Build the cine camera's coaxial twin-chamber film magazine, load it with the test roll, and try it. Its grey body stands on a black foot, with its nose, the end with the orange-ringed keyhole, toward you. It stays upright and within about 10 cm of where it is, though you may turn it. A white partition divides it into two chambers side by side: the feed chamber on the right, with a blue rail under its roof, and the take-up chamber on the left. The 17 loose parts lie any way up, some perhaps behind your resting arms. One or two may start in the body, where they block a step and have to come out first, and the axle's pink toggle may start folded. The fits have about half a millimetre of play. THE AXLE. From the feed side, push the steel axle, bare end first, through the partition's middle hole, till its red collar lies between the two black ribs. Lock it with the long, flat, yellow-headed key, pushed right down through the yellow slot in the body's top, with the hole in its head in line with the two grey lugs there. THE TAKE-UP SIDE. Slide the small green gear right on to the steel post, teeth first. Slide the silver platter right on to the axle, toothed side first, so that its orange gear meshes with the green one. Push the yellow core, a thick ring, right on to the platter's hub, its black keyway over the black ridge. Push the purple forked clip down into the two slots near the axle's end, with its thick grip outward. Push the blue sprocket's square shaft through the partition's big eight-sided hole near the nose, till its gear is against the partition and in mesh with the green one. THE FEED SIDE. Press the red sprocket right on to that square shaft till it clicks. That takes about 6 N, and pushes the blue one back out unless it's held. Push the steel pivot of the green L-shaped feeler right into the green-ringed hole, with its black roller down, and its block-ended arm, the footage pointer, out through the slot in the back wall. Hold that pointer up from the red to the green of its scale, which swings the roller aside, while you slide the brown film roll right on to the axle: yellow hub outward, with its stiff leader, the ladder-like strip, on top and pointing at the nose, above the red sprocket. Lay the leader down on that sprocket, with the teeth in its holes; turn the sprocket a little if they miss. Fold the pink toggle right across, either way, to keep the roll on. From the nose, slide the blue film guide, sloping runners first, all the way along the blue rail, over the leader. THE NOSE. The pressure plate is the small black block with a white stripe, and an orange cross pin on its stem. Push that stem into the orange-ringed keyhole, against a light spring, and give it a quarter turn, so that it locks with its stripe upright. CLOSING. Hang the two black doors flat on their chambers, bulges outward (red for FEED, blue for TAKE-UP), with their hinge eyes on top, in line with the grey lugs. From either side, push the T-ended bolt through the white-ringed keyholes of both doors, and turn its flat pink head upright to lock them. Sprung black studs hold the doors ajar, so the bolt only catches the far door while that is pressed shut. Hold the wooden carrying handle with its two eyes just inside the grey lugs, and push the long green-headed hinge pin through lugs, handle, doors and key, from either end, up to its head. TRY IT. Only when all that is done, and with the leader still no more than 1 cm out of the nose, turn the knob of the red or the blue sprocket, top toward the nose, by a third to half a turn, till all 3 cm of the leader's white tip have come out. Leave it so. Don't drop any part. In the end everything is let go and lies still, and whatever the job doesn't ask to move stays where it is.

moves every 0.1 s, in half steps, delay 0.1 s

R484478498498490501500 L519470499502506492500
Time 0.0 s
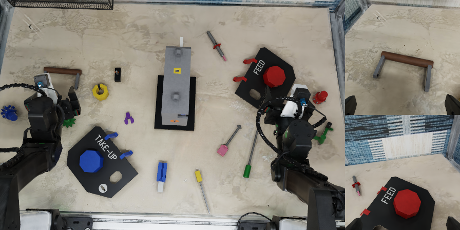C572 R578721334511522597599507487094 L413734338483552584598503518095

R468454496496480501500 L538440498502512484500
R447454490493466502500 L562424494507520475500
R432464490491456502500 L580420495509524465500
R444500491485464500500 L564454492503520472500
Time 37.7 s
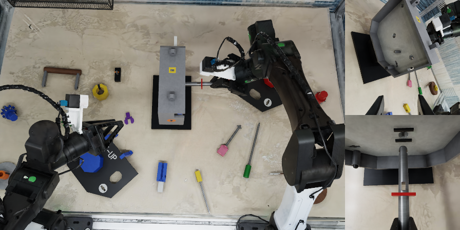C572 R528720339437577504504498600012 L465703305576535554557425467034

hold
R494500500499498502490
R488500499
R482498499502496501490
R481498501
R483498502
R487500503
R491498504
R493498504
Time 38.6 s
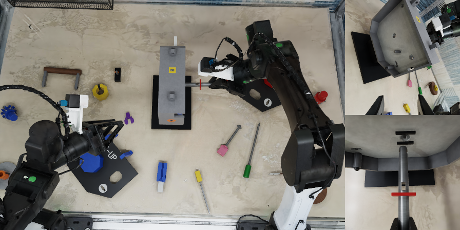C572 R527720339437577504504498600012 L465703305576535554557425467034

R493500504
R493498504
R497500505
R499500504
R501500504
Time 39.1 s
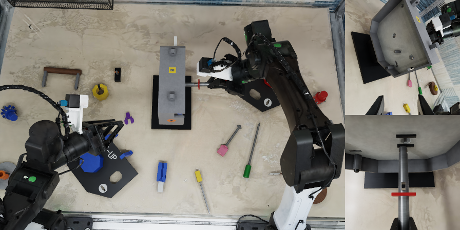C572 R526720339437577504503497600012 L465703305576535554557425467034

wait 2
R503500505
R506500508
R507502506
R506506502
R505514495494500500490
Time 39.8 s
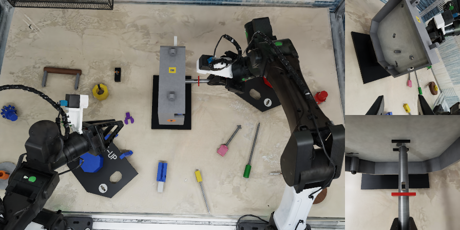C572 R526718341436577506503494600012 L465703305576535554557425467034

R505514495494500500490
R505514495494500500490
R503514495494500500490
R503514495494500500490
R503514495
R503512497
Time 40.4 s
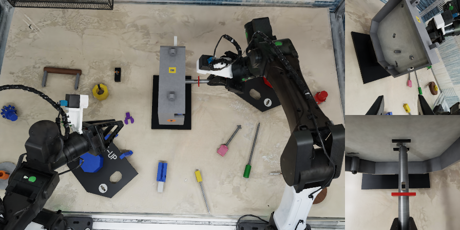C572 R526719340437577505503496600012 L465703305576535554557425467034

R503506497
R501504496
R499502496
R499502498
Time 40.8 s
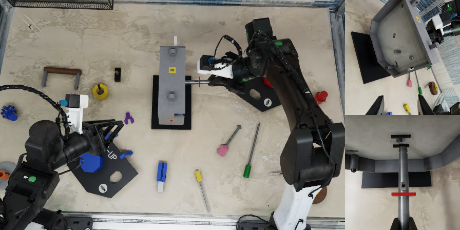C572 R527720340436577504503497600012 L465703305576535554557425467034

R497502497
R499502498
R499502498
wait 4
R493502496500498500490
R489504495
R489504495499498498490
R492500498
R492498500
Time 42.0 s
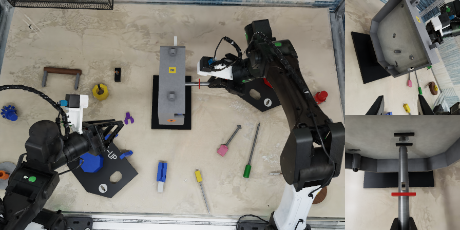C572 R527721340436577503503498600012 L465703305576535554557425467034

R491498502
R493498502
R487498501
R485496502
R482494504
R482496506
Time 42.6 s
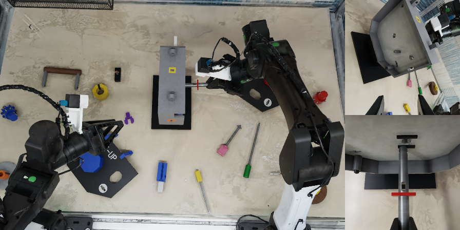C572 R526721339436577502502499600012 L465703305576535554557425467034

R482494506
R484494506
R482494506
R482494506
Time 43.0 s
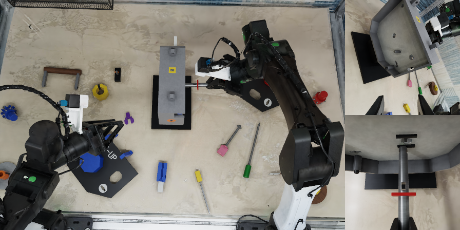C572 R526721339437578502503500600012 L465703305576535554557425467034

R482494506
R482494506
R484494506506498502490
R484492504506498502490
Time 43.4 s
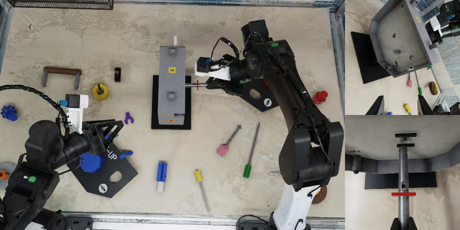C572 R525721339438578503504500600012 L465703305576535554557425467034

R486494505
R489494503
R493494502
R496494501
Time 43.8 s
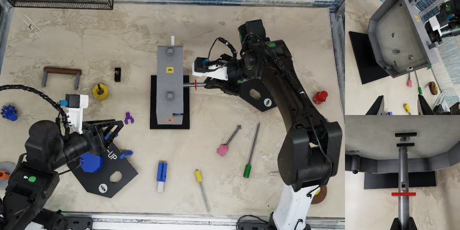C572 R524721339438579503503498600012 L465703305576535554557425467034

R498494501
R498494501
R498494501
R498494501
R498494501
R498494501
R498494501
R498494501
R498494501
R506494502
R512494503
R516494502
R518494503
R522494502
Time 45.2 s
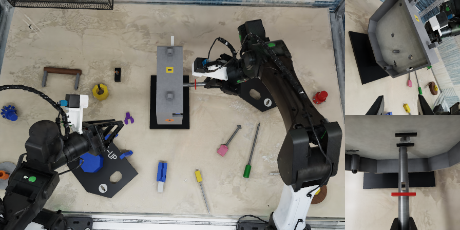C572 R524721340438578504502497600012 L465703305576535554557425467034

R529496501
R533498501
R533500501
R533502501495506497490
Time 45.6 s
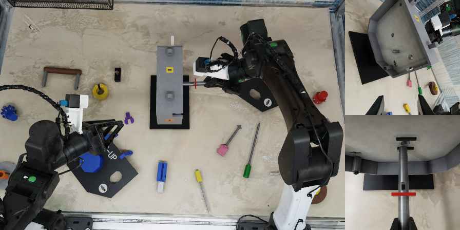C572 R524720340435576503500496600012 L465703305576535554557425467034

R533504501495506495490
R535506499496506493490
R535508499494506492490
R535508499494506492490
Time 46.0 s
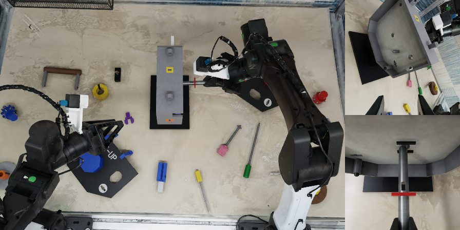C572 R523720340434575503500495600012 L465703305576535554557425467034

R532508498494506490490
R527508499496506491490
R518508496496504491490
R511508497498502493490
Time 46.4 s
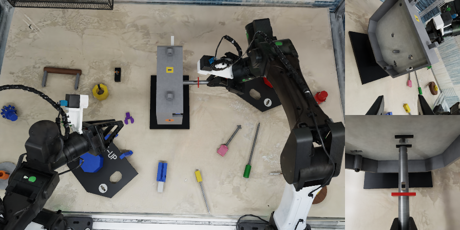C572 R526720340434575503502497600012 L465703305576535554557425467034

R509508498498502493490
R506506500
R504502501
hold
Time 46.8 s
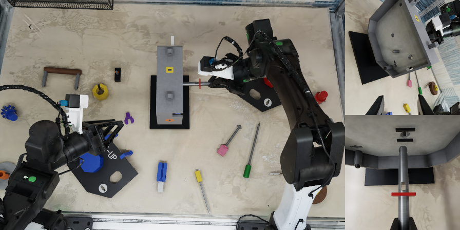C572 R527720340436577503502498600012 L465703305576535554557425467034

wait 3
R493500504500498506490
R488500505501496513490
R488500507501496513490
R481502507499496518490
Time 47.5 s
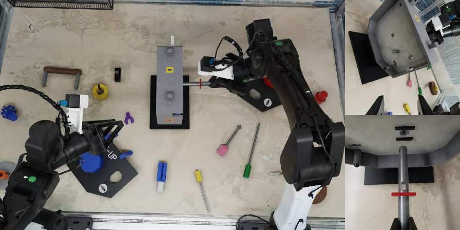C572 R527720340436577503502498600012 L465703305576535554557425467034

R477506510498494522490
R479508509499494520490
R483508508498496516490
R486504507501496513490
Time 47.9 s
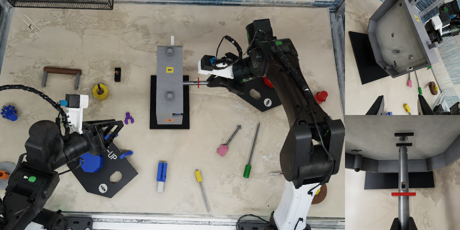C572 R526721340432573501501499600012 L465703305576535554557425467034

R488500505501498511490
R490502506502498509490
R491502504500498508490
R491504502500498508490
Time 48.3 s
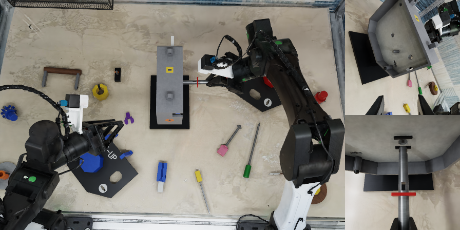C572 R525720341430572502501498600012 L465703305576535554557425467034

R496506501
R498504501
R501504498
R501504496
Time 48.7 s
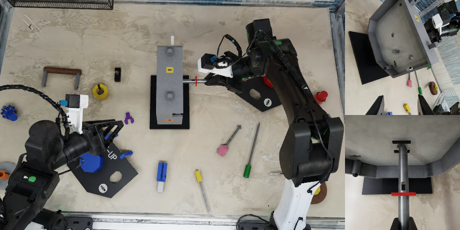C572 R524720341428570502500498600012 L465703305576535554557425467034

R501506496
R501506496
R501506496
R501504496
R501504498
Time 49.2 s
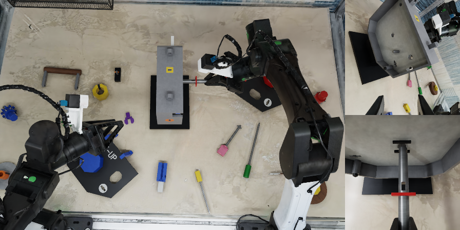C572 R524721341428570502500498600012 L465703305576535554557425467034

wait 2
R497502497499500498490
R495504497497498497490
R495504497
R497502497
hold
R499492498
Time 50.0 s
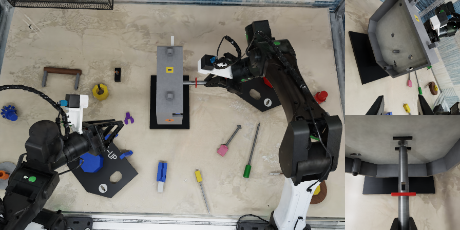C572 R524722341428570500500500600012 L465703305576535554557425467034

R498494499
R498492501
R498494501
R498496501
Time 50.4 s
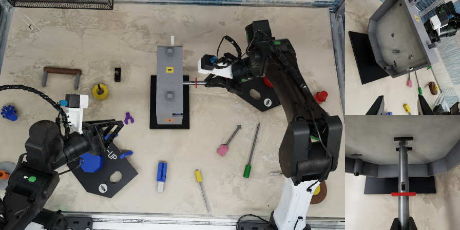C572 R524721341428570500500500600012 L465703305576535554557425467034

hold
hold
hold
hold
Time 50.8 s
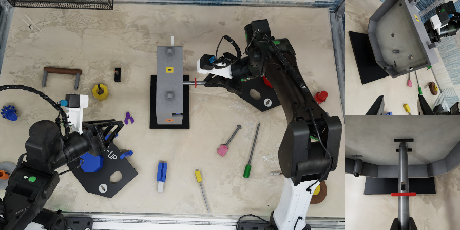C572 R524721341429570500500500600012 L465703305576535554557425467034

hold
R498496501
R493496502
R487496501
R485498500
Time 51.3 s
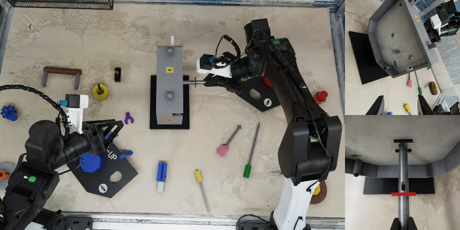C572 R523721341429571500499499600012 L465703305576535554557425467034

R484500500
R485500500
R487500501
R487502501
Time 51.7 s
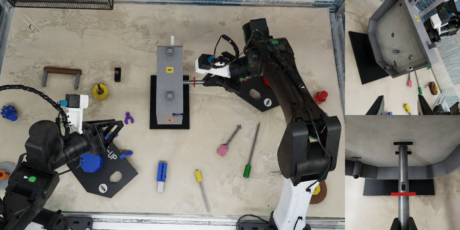C572 R523721341429571500500500600012 L465703305576535554557425467034

R487500501
R490502499
R492502498
R496502499
hold
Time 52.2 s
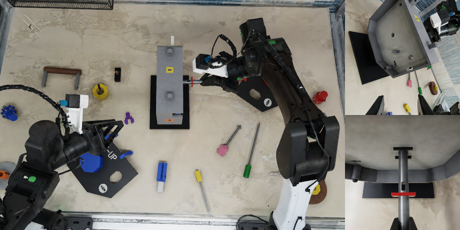C572 R521721341429571500499499600012 L465703305576535554557425467034

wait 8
R494502498
R488502499
R482502499
R484500500
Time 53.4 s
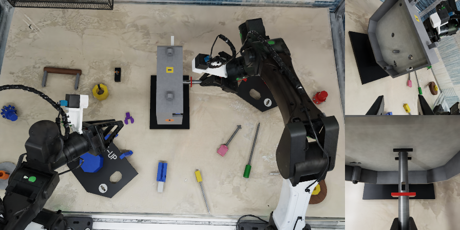C572 R520721341429570500500500600012 L465703305576535554557425467034

R485500500
R485500500
R484502500
R481502501
